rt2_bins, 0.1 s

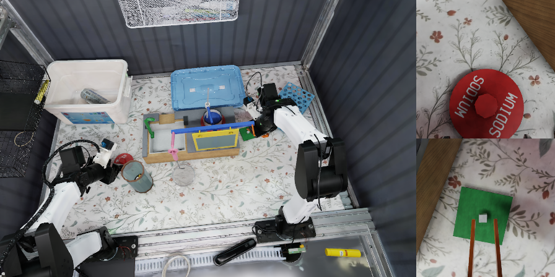R 364 -263 84, 27 11 -96, 41 -91 1, 30. L 286 285 64, 55 -32 -77, -51 -86 -1, 50. Camera -91 -49 923, 46 -3 -89, -10 -99 -2

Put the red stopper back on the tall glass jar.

0 128 128 128 128 128 128 172 130 127 125 128 129 128 119
